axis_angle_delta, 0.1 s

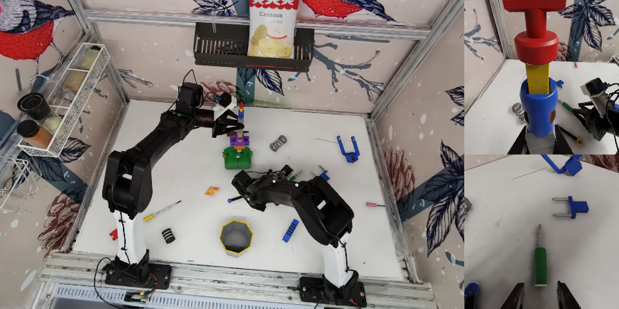R 349 -160 43, 61 -62 -49, -72 -70 -1, 29. L 451 21 253, 11 -96 -26, -99 -11 -1, 18. Camera -92 14 935, 53 3 -85, 8 -100 1

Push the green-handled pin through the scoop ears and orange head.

right position: 0.7 -0.4 -1.3; rotation: -0.27 0.28 0.92 1.1; gripper: 2.9
left position: 0.0 0.0 0.0; gripper: 0.0
